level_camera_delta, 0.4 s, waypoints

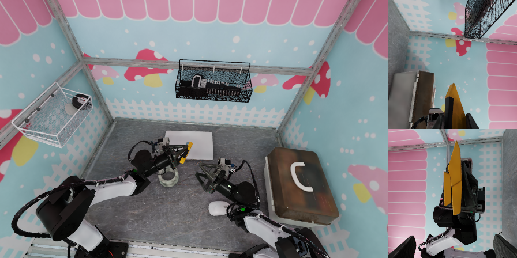R 32 620 338, -83 -15 54, -16 99 4, 84. L -28 612 437, 85 -8 52, -13 -99 6, 23. Camera 874, 1 74 67, 100 -1 0

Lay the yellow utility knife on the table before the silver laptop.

R489502515494503499501 L500500500500500500477
